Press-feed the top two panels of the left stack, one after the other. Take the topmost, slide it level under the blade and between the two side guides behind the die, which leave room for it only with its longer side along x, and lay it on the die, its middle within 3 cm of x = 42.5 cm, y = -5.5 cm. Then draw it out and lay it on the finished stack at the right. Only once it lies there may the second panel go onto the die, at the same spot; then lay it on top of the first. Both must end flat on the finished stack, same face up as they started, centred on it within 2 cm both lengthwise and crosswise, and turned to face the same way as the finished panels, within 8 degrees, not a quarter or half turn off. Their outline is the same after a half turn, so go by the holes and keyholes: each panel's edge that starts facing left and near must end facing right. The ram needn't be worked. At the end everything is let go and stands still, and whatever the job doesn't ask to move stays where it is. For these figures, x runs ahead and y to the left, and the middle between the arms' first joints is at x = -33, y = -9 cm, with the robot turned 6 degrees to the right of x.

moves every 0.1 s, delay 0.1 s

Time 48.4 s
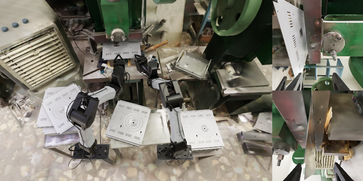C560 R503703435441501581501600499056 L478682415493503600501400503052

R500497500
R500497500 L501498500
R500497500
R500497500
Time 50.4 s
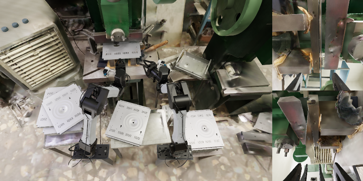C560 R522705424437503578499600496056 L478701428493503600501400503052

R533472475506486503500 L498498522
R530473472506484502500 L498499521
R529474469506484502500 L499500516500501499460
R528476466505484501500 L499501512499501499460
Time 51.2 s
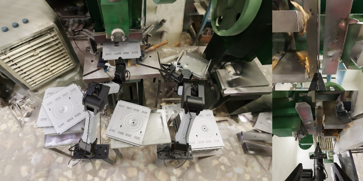C560 R548702410424498564495600497053 L478701434493501600499400501002

R523483459503485498494 L498500505
R523485458503485497494 L498500505
R517487463502487497500 L498500504
R511488469502488498500 L499499503500501501499
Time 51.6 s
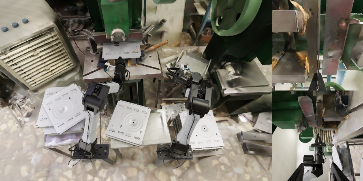C560 R558701400418498557496600498048 L478700435494502600499400502002

R507489473502490498500 L499497501
R502490481502492498500 L499486498505500499499
R500491486501495499500 L500475496508500498499
R499489491502496499500 L500463486511499496499
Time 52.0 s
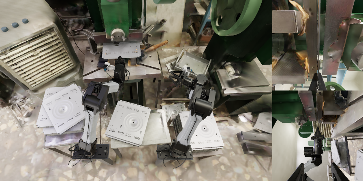C560 R561701395414498551497600498048 L477700436494502600499400502002

R498489493502497499500 L500452476515499495499
R499489495 L500450475516499495499
R500490496 L500447465516499494499
R500491497 L503445456516500493499
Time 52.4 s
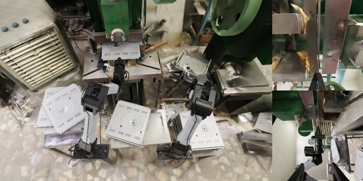C560 R560700394413498549497600499048 L477700432494501600500400501002

R500493498 L503444450516500492499
R500496499 L504445448516499492499
L502448449516499491499
L501450447516498490499
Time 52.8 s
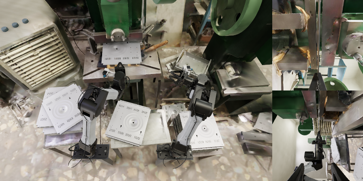C560 R560698394412498548498600500048 L479699418495501600501400502002

L499452447515498490499
L499453446515498489499
L498455447514498489499
L497457447514498489499
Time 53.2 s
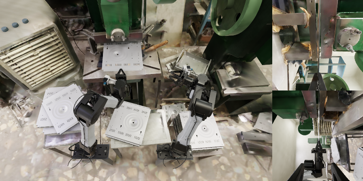C560 R560698394412498548498600500048 L481699403496502600502400502002

L496458448513497488499
L496460448513497488499
L495462448513499488499
L494463448512500487499
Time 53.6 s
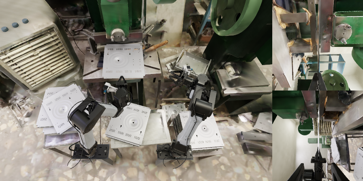C560 R560698394412498548498600500048 L483699387497502600504400502002

L492461455512500486499
L492455458514505484499
L492454460515511484499
L492456465515517485499
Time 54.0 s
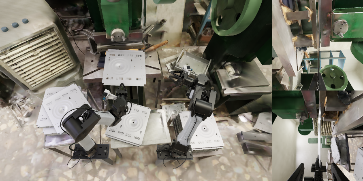C560 R560698394412498548498600499048 L482698375502502600505400502002

L496454471515522485499
L502452481516527486499
L502452486517528487499
L504457489516528489499
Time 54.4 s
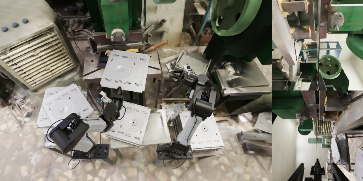C560 R560698394412498548498600499048 L479695370522499598502400498002

L507460487515530491499
L509459485515531492499
L509457484515531492499
L509459485515531493499
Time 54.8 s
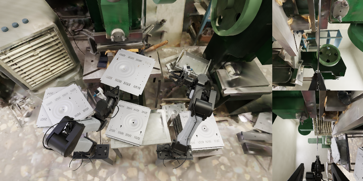C560 R560698394412498548498600499048 L477696371543501590503400499002

L508463486514531494499
L508468489513531495499
L508472492512531496499
L508471494512532496499
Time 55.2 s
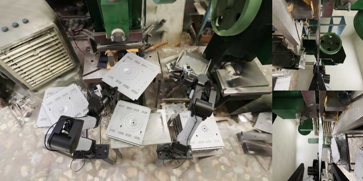C560 R560698394412498548498600499048 L475702371562506578503400506002

L507467493513532495499
L508462491515526495499
L508464490514525496499
L507467490513524496499
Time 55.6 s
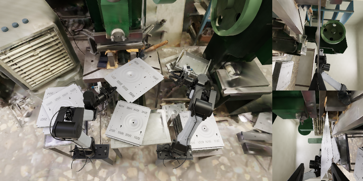C560 R560698394412498548498600499048 L474704373577507564501400510002

L503472493512523497499
L503474493511517497499
L503476492511516497499
L503476493511516498499
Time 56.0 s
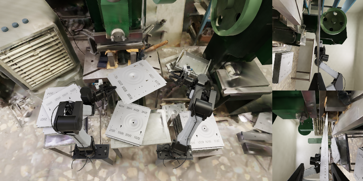C560 R560698394412498548498600499048 L474703373587505550500401510002

L500478496510517498499
L499479496510515498499
L499481495509514498499
L500483493508513499499
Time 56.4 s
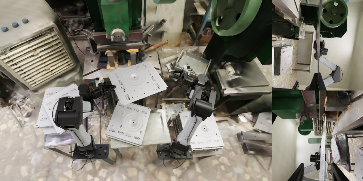C560 R560698394412498548498600499048 L473703374593502537498400509002

L501482493508510499499
L502482494508507500499
L502484495507504500499
L502485496507502500499
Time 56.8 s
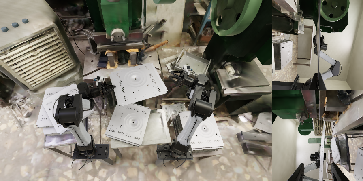C560 R560698394412498548498600499048 L473702373595501530498400508002

L501486497506501500499
L501486498506501500499
L501486498506501500499
L501486498506501500499
L501487499506500500499
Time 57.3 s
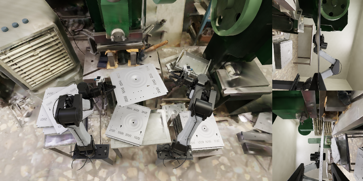C560 R560698394412498548498600499048 L473701373596500529499400506002

L501491499504500500499
L500496500
hold
hold
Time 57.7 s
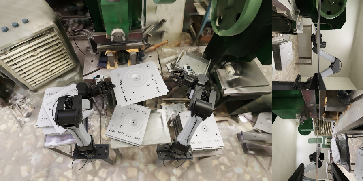C560 R560698394412498548498600499048 L473698372596499529499400502002

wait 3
R496500500
R491500499500498500500
R478498498500495500500
R470497498500492500500
R471498498499493500500
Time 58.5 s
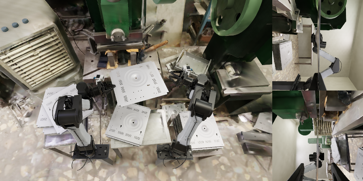C560 R557697393412498547498600500048 L473698372596499529499400502002

R472499497499493500500
R477499496499494500500
R478500497499494500500
R478500497499494500500
